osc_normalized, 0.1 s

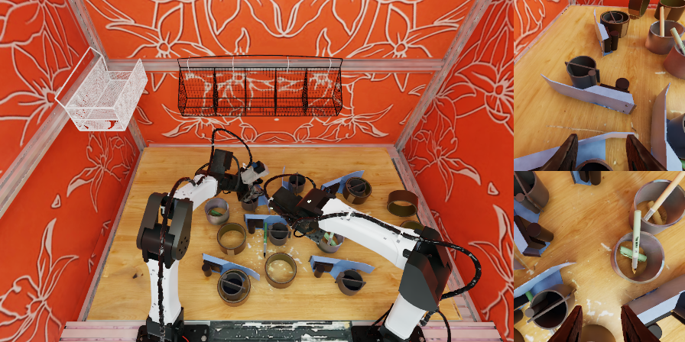R 281 -97 139, 40 -26 -88, -58 -82 -3, 37. L 446 52 114, 23 -82 -52, -97 -24 -5, 46. Camera -126 68 894, 64 0 -77, 0 -100 0

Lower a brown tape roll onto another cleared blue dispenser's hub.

[-0.054, 0.072, -0.006, -0.012, -0.009, 0.013, 0.18, 0.024, 0.073, 0.007, -0.002, -0.003, -0.018, 0.01]
